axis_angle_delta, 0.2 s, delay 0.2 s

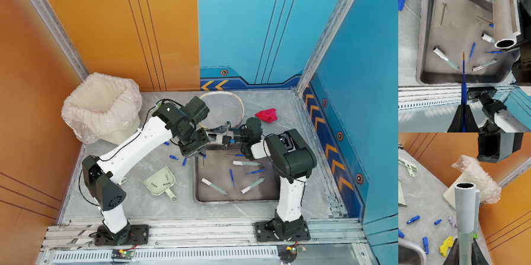R 360 -37 172, 12 99 2, 68 -10 72, 14. L 235 -15 230, -4 -39 -92, 33 -87 36, 5. Camera -120 -8 912, 55 1 -84, -2 -100 -2

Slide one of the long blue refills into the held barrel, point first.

right position: -1.6 1.4 -2.1; rotation: -0.41 0.67 0.62 3.6; gripper: 0.0
left position: -0.1 1.4 4.0; rotation: -0.88 0.35 0.32 7.2; gripper: 0.0
